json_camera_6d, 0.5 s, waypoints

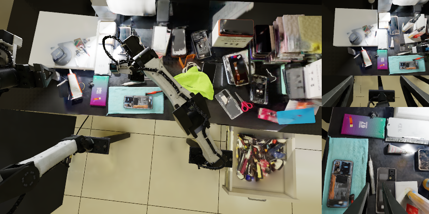R -145 -154 702, -48 11 87, -4 -99 10, 27. L -407 -117 472, 7 -37 93, 100 7 -5, 94. Camera 759, -4 -13 -99
{"right": {"position": [-0.145, -0.154, 0.702], "rotation": [-0.878, -0.017, -0.479, -0.036, -0.994, 0.102], "gripper": 0.027}, "left": {"position": [-0.407, -0.117, 0.472], "rotation": [0.047, -0.927, -0.372, 0.996, 0.071, -0.052], "gripper": 0.094}}

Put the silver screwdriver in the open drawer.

{"right": {"position": [-0.160, -0.138, 0.731], "rotation": [-0.871, 0.045, -0.489, -0.135, -0.979, 0.150], "gripper": 0.026}, "left": {"position": [-0.407, -0.117, 0.472], "rotation": [0.047, -0.927, -0.372, 0.996, 0.071, -0.052], "gripper": 0.094}}
